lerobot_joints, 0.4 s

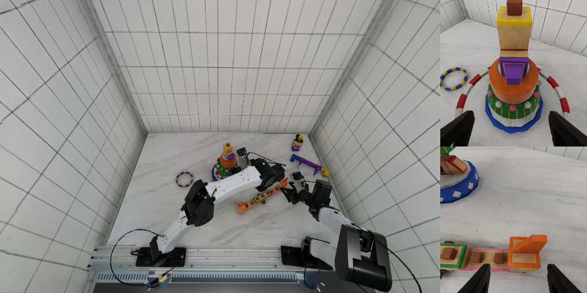R joints -9 68 17 10 -37 -26, 298 -276 84, 74 44 -51, 50 -87 -1, 56. L joints -63 132 129 -89 -61 -92, 332 -17 214, 76 42 -49, 48 -88 -1, 72. Camera -129 61 893, 65 0 -76, 0 -100 0
{"right_j1.pos": -8.8, "right_j2.pos": 67.5, "right_j3.pos": 17.2, "right_j4.pos": 10.4, "right_j5.pos": -37.4, "right_j6.pos": -26.4, "right_grip.pos": 61, "left_j1.pos": -62.6, "left_j2.pos": 131.9, "left_j3.pos": 128.5, "left_j4.pos": -89.0, "left_j5.pos": -60.6, "left_j6.pos": -92.3, "left_grip.pos": 78}

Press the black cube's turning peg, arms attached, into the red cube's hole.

{"right_j1.pos": -5.2, "right_j2.pos": 74.2, "right_j3.pos": 17.6, "right_j4.pos": 19.1, "right_j5.pos": -33.9, "right_j6.pos": -23.0, "right_grip.pos": 60, "left_j1.pos": -62.4, "left_j2.pos": 131.9, "left_j3.pos": 128.5, "left_j4.pos": -88.6, "left_j5.pos": -60.6, "left_j6.pos": -92.1, "left_grip.pos": 79}
